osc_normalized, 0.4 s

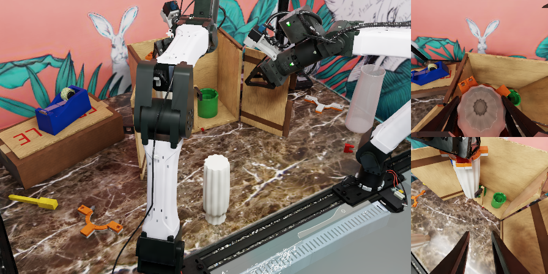R 282 -112 237, 66 43 -62, 55 -83 0, 39. L 445 43 278, 85 9 -51, 9 -100 -3, 75. Camera -474 480 797, 67 -40 -62, -51 -86 0

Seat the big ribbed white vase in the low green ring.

[0.000, 0.000, 0.000, 0.000, 0.000, 0.000, 0.18, 0.194, -0.020, -0.026, 0.005, -0.003, 0.000, -0.19]
